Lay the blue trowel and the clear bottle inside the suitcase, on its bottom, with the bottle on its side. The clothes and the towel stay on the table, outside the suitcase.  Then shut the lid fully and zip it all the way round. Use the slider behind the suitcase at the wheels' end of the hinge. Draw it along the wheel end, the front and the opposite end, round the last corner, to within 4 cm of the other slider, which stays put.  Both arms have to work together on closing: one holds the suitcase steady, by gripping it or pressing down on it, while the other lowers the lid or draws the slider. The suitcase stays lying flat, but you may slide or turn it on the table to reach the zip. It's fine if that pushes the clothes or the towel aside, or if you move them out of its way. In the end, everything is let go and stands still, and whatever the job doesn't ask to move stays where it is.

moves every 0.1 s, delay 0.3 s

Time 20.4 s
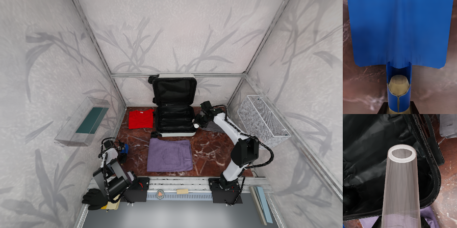C550 R544678376467589531581544462034 L402718318489599509599511505019

R480507550526482487490 L510460527500506500490
R479506550526482487504 L511462528499507499490
R479505550527481487500 L514464527498508498490
R479504550527481488490 L517465527498509498490
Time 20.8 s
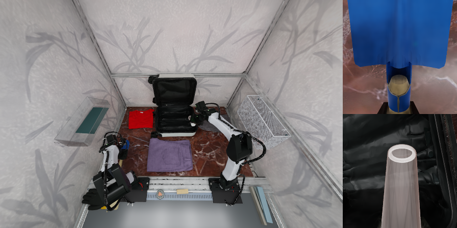C550 R538683384469587538591539485034 L404708324485598511599515500019

R480504549527482488490 L519465526498510498490
R479503549527482488490 L521466526498511498490
R478502549528482488504 L524468525498511498490
R478501548528482488500 L527469525498512499490
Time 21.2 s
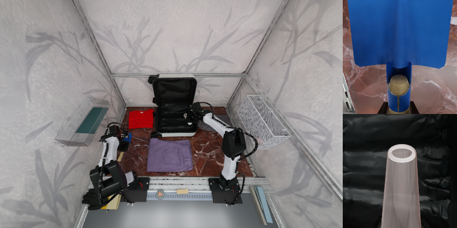C550 R532688393470584546595529509034 L408698334487598512598514489019

R479506548527484489490 L530472525498513499490
R480511548526486490490 L531473525498513499490
R483519544521491493490 L531476524498513499490
R485526539517495496504 L532478523498514499490
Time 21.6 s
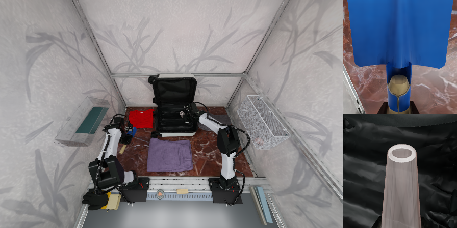C550 R526694402468579553593516532034 L415689343489599512596513475019

R490514531514498498500 L523484514499509499490
R490515530513500499490 L524487514499510499490
R490517530513501500490 L527487515499512499490
R491512528512501501490 L522488514500510500490
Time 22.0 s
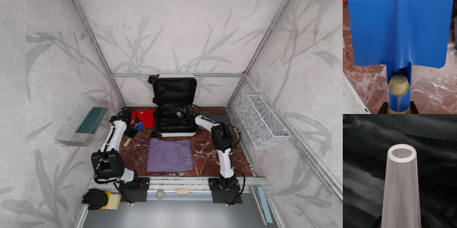C550 R523704409468576556590506543034 L424683352491599512591513460019

R493517524510501500504 L527489516500512500490
R495516521510502500500 L528491516500514500490
R496512520510502501490 L533491522500516500490
R498515516509502500490 L536493523500518500490
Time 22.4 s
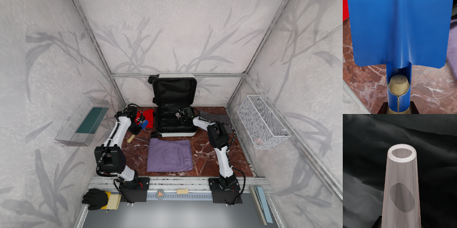C550 R521712413467575558590505544034 L431682357492599512587512451019

R499513512507502499490 L536495521501518500490
R501511510505502499504 L536496520501518500490
R502511508504502498516 L536498520501518500490
R502511507504501498516 L537498522502519500490
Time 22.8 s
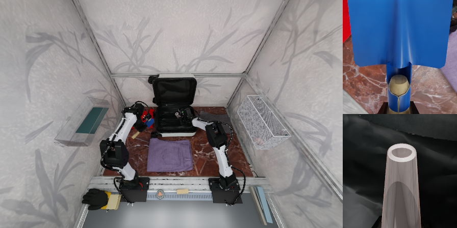C550 R519714416466571561589504544034 L440681364494599512578512439019

R502511507504502498519 L536500521502519500490
R502509507504502498509 L537500522503519500490
R504499503505502498505 L537499523504519499490
R506490498505502498500 L538499524505519499490
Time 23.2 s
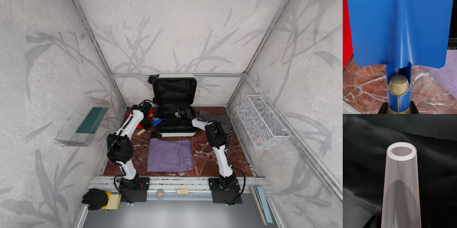C550 R519715416466571562590504544050 L450683369495599512567512426019

R510477492505502498500 L537499523505518499490
R512462488505502499500 L537499523505518499490
R510462492506502499500 L528496517504514498490
R513456492507503500500 L527495516504514498490
